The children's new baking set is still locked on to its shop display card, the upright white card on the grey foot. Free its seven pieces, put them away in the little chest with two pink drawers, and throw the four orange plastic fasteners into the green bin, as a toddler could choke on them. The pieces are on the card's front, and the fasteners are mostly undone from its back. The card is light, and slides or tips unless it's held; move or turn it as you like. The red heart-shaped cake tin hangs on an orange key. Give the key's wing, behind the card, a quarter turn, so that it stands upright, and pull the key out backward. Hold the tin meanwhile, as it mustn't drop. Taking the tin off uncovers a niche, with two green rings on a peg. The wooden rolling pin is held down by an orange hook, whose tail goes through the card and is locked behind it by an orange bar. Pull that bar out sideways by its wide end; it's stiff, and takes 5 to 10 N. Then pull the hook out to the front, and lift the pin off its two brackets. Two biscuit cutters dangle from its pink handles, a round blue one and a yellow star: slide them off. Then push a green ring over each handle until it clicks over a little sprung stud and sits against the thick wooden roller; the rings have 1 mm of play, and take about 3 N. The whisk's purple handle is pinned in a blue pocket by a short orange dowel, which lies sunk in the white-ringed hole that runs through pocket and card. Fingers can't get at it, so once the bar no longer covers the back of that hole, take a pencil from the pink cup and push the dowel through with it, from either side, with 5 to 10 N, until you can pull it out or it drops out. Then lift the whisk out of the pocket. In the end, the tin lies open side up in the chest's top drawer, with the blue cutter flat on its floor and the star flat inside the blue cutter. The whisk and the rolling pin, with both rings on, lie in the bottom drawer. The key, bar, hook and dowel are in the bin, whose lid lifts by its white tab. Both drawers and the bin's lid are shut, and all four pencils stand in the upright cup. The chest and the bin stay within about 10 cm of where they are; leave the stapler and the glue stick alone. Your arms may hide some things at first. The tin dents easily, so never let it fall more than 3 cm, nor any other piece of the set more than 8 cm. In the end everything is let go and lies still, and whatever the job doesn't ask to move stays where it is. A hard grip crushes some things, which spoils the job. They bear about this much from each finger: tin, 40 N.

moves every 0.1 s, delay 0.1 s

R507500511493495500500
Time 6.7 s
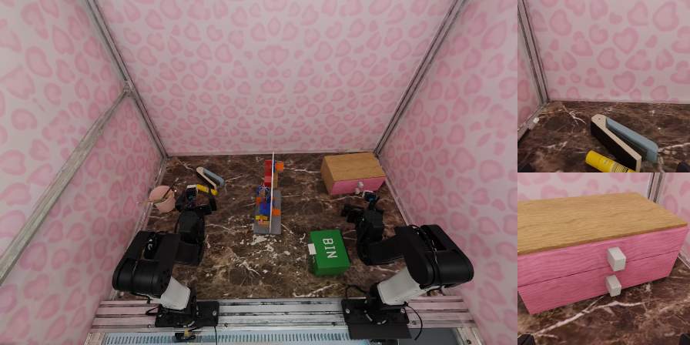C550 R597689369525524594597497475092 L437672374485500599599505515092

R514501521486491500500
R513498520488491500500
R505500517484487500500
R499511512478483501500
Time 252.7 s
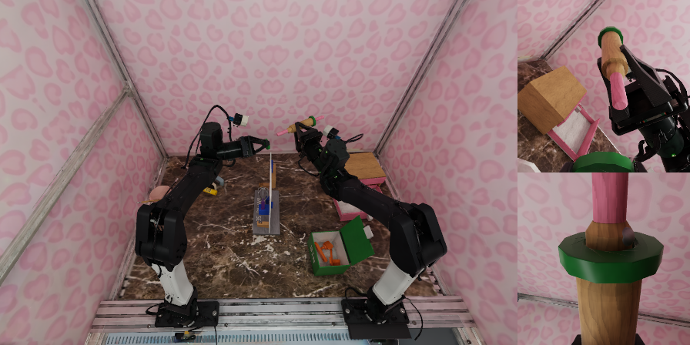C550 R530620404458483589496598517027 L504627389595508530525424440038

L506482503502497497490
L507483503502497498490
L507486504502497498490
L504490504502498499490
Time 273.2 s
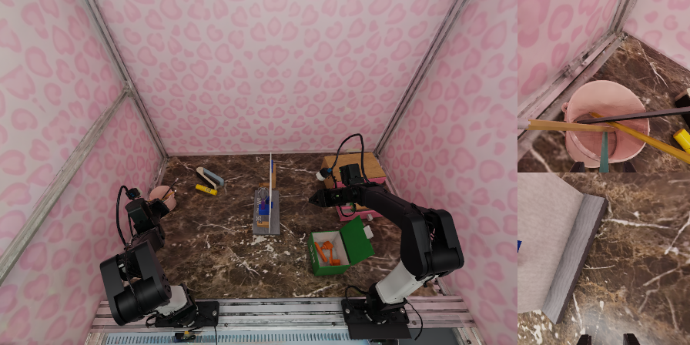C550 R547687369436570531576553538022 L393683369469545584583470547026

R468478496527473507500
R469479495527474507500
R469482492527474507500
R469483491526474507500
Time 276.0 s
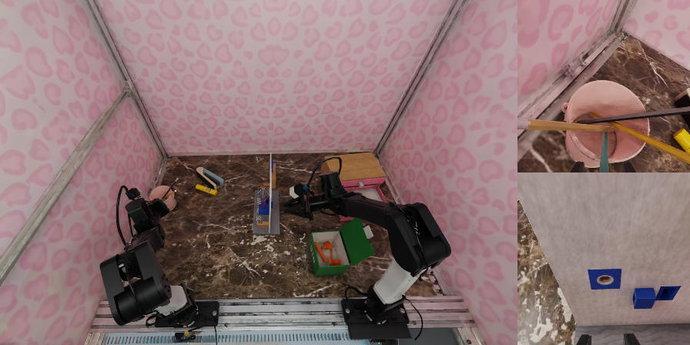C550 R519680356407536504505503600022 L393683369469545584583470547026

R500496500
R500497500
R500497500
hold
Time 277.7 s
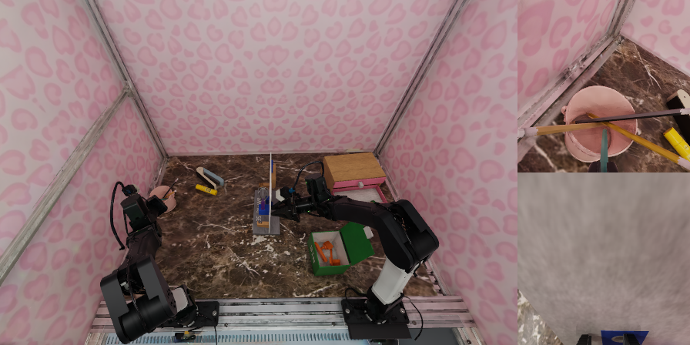C550 R507680354406535501502503600022 L394675366469546583583470547006

R500505509 L498483487
R500505506 L500482487
R501503504 L500482487
R501501502 L500482487
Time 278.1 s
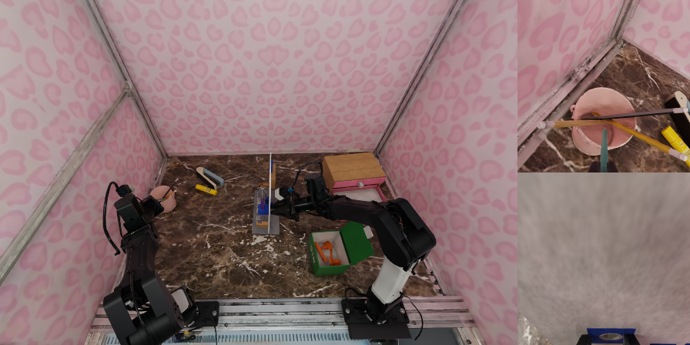C550 R507682356407536503504502600022 L394669362468547582582470549006

L500480487498502500495
L501479487498502500495
L501476489498502500495
L501477490498502499495
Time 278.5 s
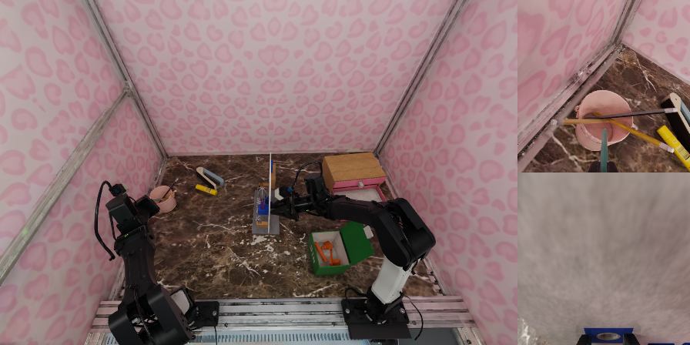C550 R507682356407536503504502600022 L394662358468546583582471549006

L501480492497502499495
L501489494497502499495
L502492495497502499495
L501493495
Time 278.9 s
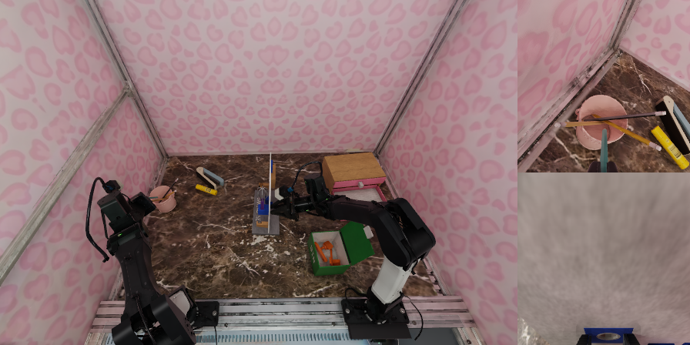C550 R507682356407536503504502600022 L394656356468547582582471548006

L500489496
L499486496
L499486497
L499487496
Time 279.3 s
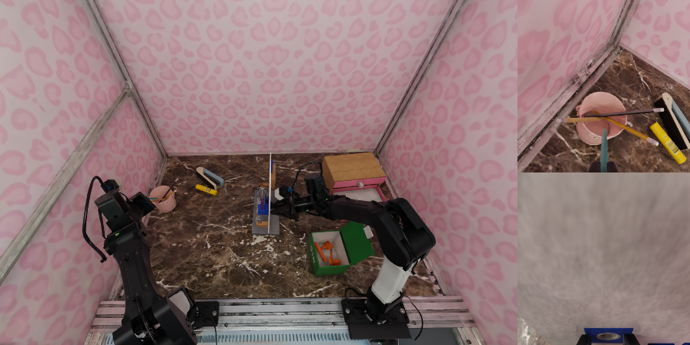C550 R507682356407536503504502600022 L394654355469548582582471549006

L500488497
L500491498
L500493499
L499495499
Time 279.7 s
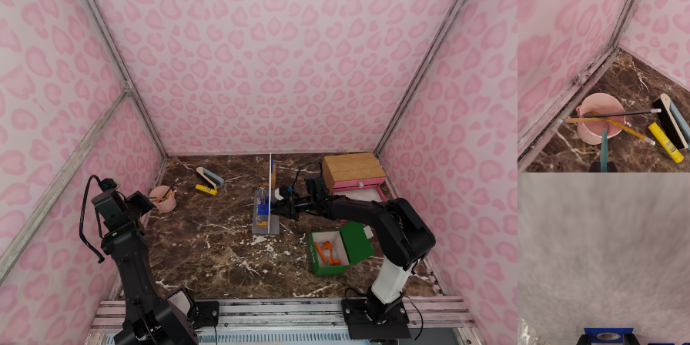C550 R507682356407536503504502600022 L395652354469549582582471549006

L499495500
L499494500
L498494500
L498495501
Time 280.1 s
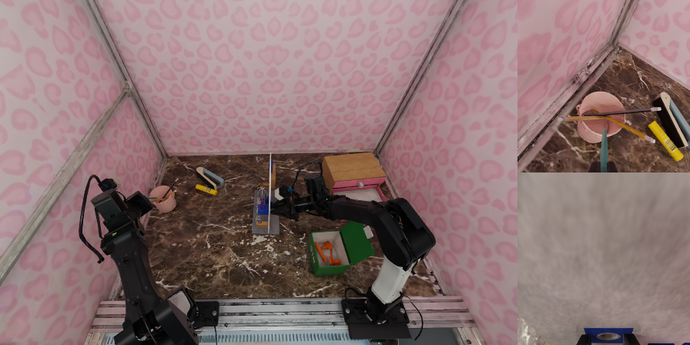C550 R507682356407536503504502600022 L395652354469549582582471549006

L499497501
hold
hold
L500502500
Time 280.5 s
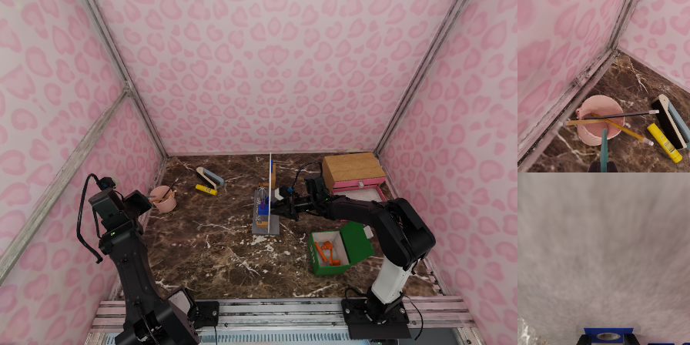C550 R507682356407536503504502600022 L394650354469548582583471548006

L500502500
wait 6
L507507501497500492495
L514513502494500485495
L521519503491501478495
L526524503490502475495
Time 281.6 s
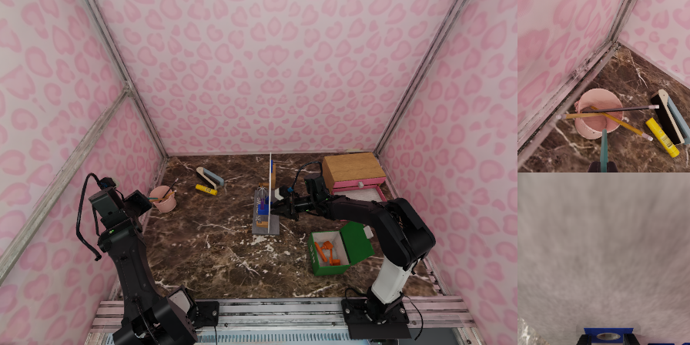C550 R507682356407536503504502600022 L395652354473553580581467549006

L529528501489502473495
L531530500488502472495
L532528500488502472495
L532525500488503472495
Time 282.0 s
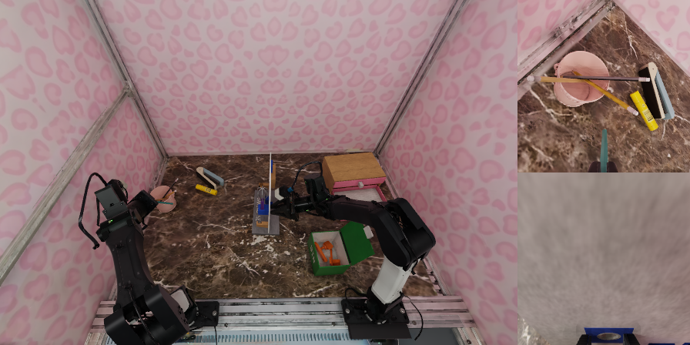C550 R507682356407536503504502600022 L402660355489566574572454552006

L533524499488503472495
L534523498487503472495
L536521497487503472495
L536519497487503472495
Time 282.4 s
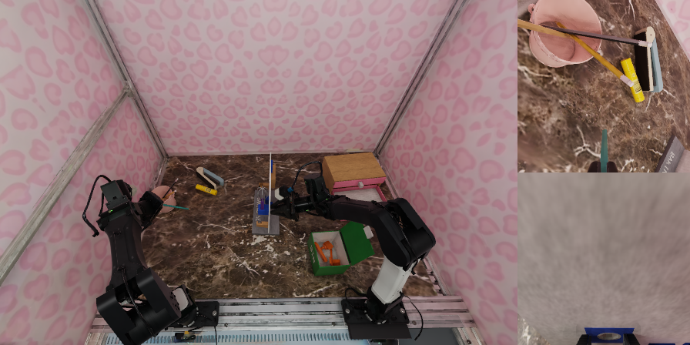C550 R507682356407536503504502600022 L409667356509575565561444556006

L536518496486502472495
L537517496486502472495
L537515496485502472495
L537513495485502472495
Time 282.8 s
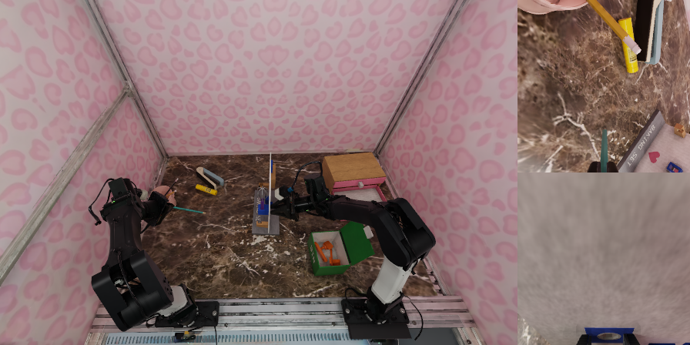C550 R507682356407536503504502600022 L418673357529578555548438562006

L537511495485502472495
L538510495485502471495
L538508495484502471495
L538507496484502471495
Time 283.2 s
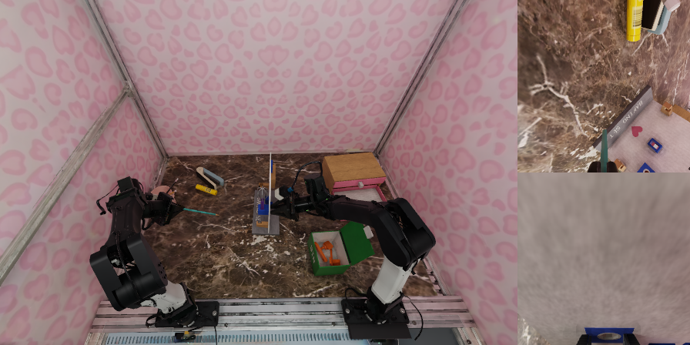C550 R507682356407536503504502600022 L426677357549575544534437569006

L537505496484502471495
L538504496483502471495
L536503497484502471495
L533502497485501473495
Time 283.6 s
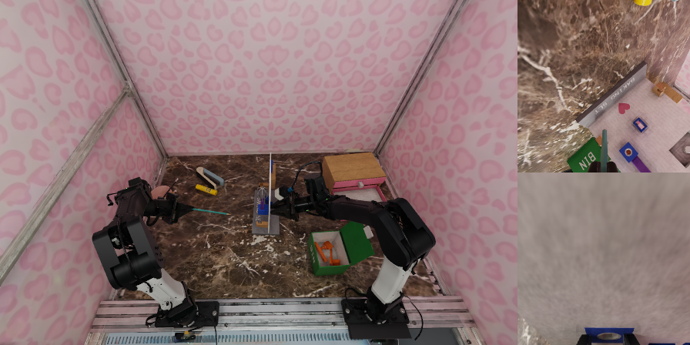C550 R507682356407536503504502600022 L434681359567566534522439576006

L529500496486500477495
L525498496488500480495
L522496496489500483495
L520497496490500484495
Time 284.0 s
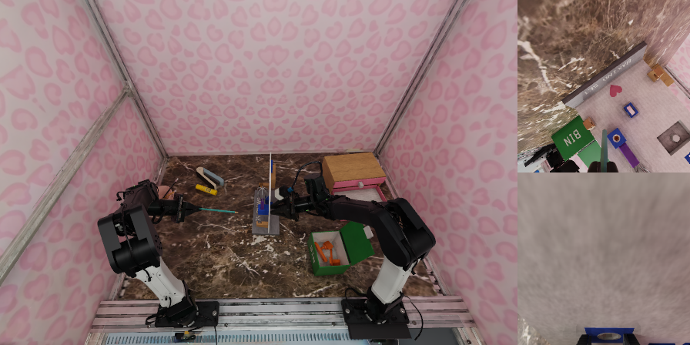C550 R507682356407536503504502600022 L440683360578556528513443581006

L519498496490500485495
L518499496489500486495
L518499496489501486495
L515498495490500488495
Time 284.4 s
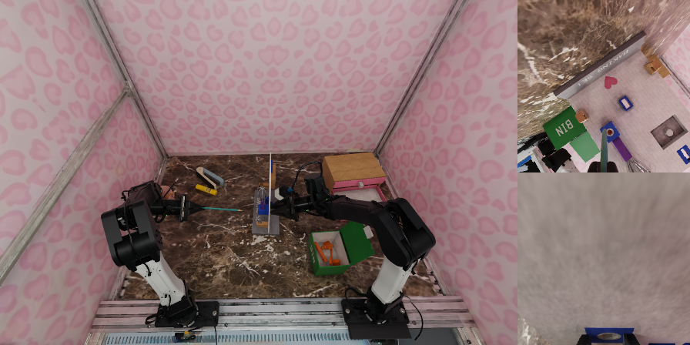C550 R507682356407536503504502600022 L443683361583550525509445583006

L512497493491500490495
L510496492492500492495
L509496492493500493495
L509497492493500494495
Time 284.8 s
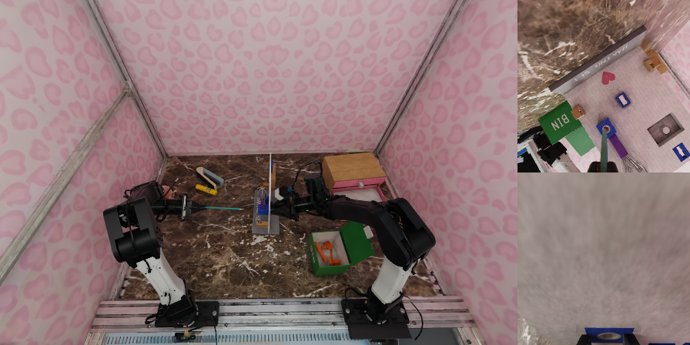C550 R507682356407536503504502600022 L444684362585547524507446584006

L509497492493500494495
L508498493494500495495
L506499494495500496495
L503500496496500497495
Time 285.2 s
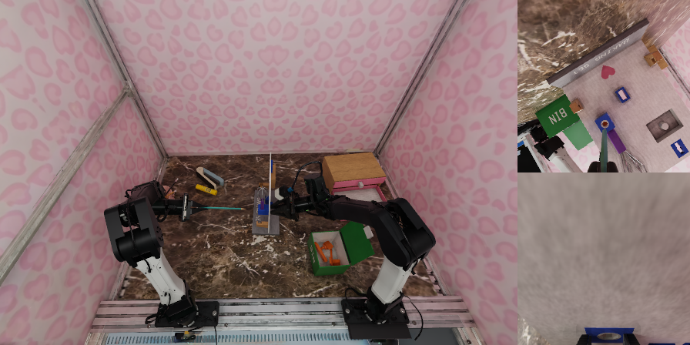C550 R507682356407536503504502600022 L446683361587545522505449586006

L501501497497499498495
L500501498
hold
hold
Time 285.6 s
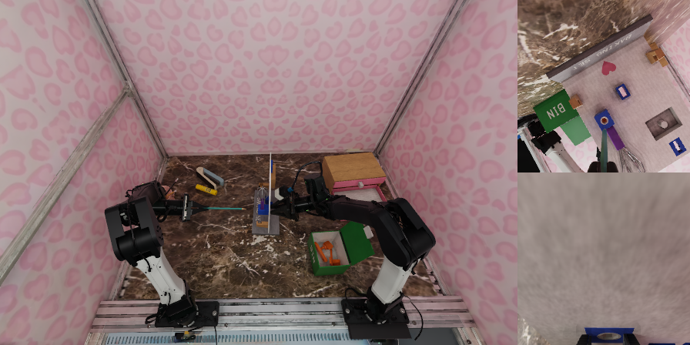C550 R507682356407536503504502600022 L447683360588543521504451587006

hold
hold
hold
hold
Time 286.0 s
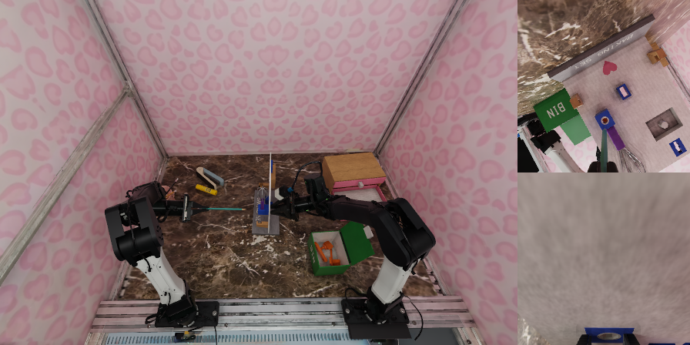C550 R507682356407536503504502600022 L447683360588543521503452588006

hold
L505500505
L511501510501501501495
L515501514
L517501516502502500495
L511500514
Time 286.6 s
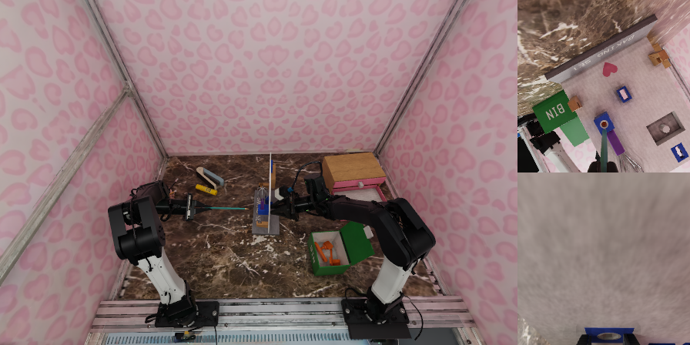C550 R507682356407536503504502600022 L450684361588544519505453588006

L509500509
L509500506
L510500503
L510498500
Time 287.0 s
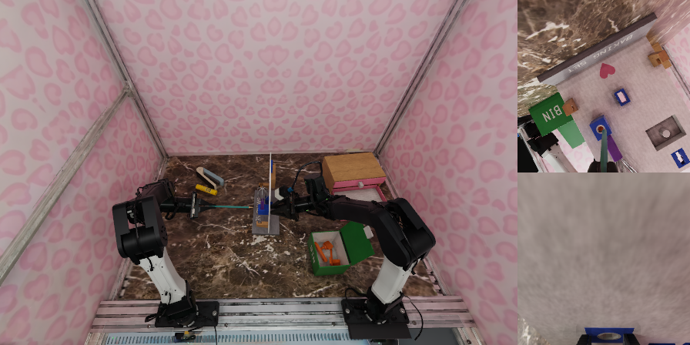C550 R507682356407536503504502600022 L454685363588544518505453588006

L508495500503500501495
L507493499504499501495
L508494499504500501495
L508494499504500501495
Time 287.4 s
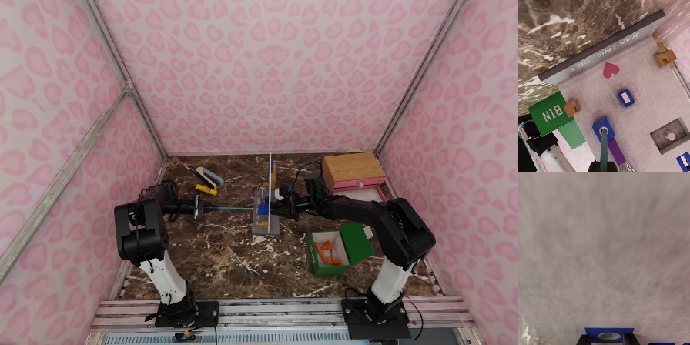C550 R507682356407536503504502600022 L456685361588544518504454589006

L505495502504500501495
L503495503504500501495
L501495503504500501495
L501495503504500501495
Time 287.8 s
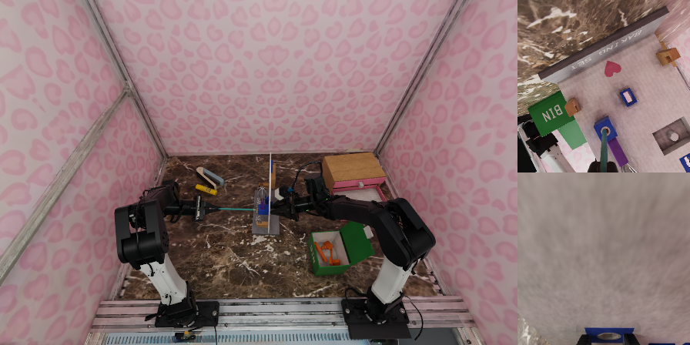C550 R507682356407536503504502600022 L458685361588544519504454589006

L501495502504500501495
L501495502504501501495
L501495502503501500495
L501497502
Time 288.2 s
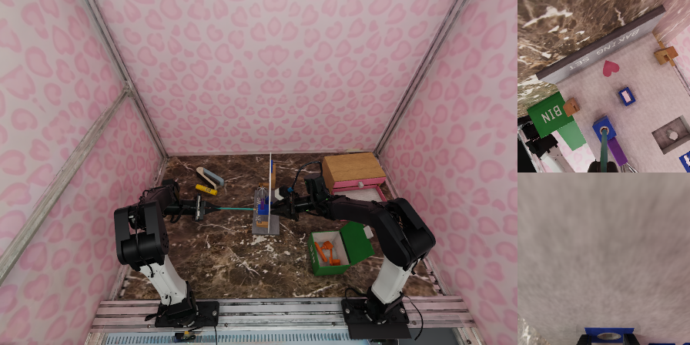C550 R507682356407536503504502600022 L458685361588544519504453588006

L500498502
L500498502
L499498502
L499498502
L500499501
L500500500
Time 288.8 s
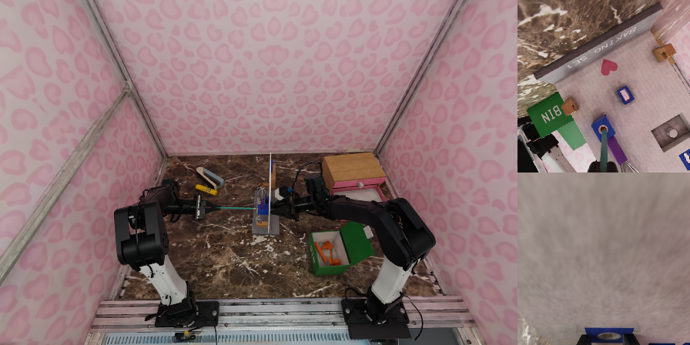C550 R507682356407536503504502600022 L458684361588544520505451587006

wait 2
L504501498499501500495
L508501498499502500495
L509501497500503500495
L508501497
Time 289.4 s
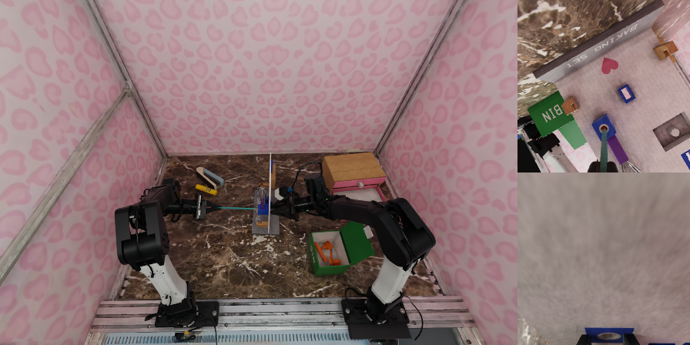C550 R507682356407536503504502600022 L459684361588543518506451587006

L504501499
L503501499
R498499499 L506500497499499499495
R497498499501499501500 L509500496499497498495
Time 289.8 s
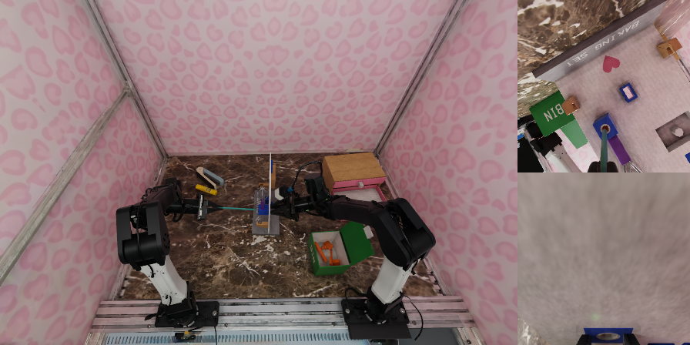C550 R507682356407536503504502600022 L460684361588543517507451587006

R496497498 L512499495499498498495
R496496498501498501500 L514498495
R494496497502498501500 L515498496498501497495
R494495497502498501500 L514499496498501497495
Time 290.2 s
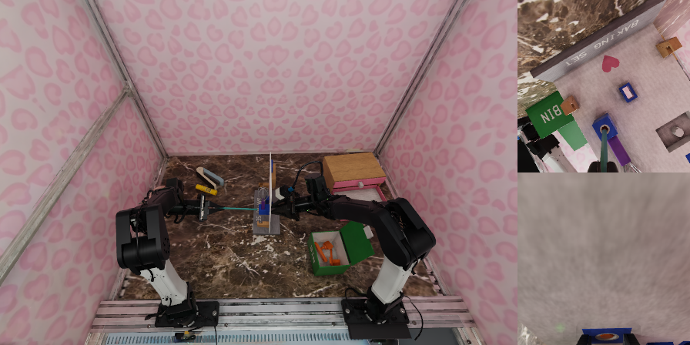C550 R507682356407536504505502600022 L462684360588543519506450587006

R494495497502498501500 L513499496498500497495
R495497498 L509499496
R496497498501499501500 L505499497499499499495
R497498499 L502500498
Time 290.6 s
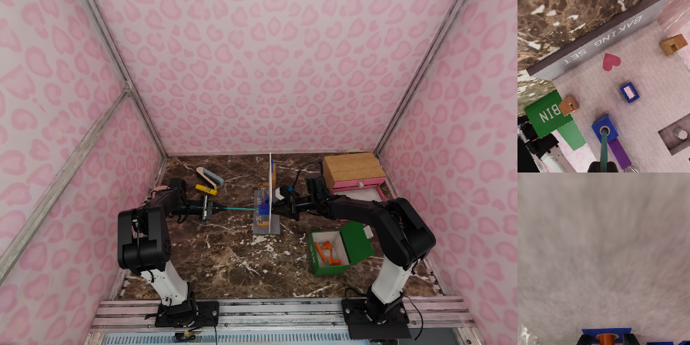C550 R507682356407536504505502600022 L464684360588543519506451587006

R498499500500500500500 L501500499500499500495
hold
hold
hold
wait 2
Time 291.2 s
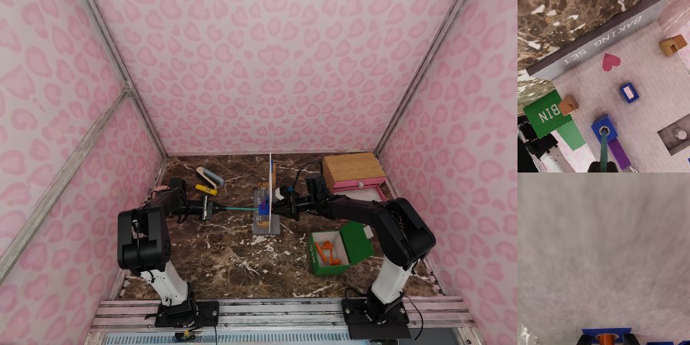C550 R507682356407536504505502600022 L464684360588543519505451587006

hold
hold
hold
hold
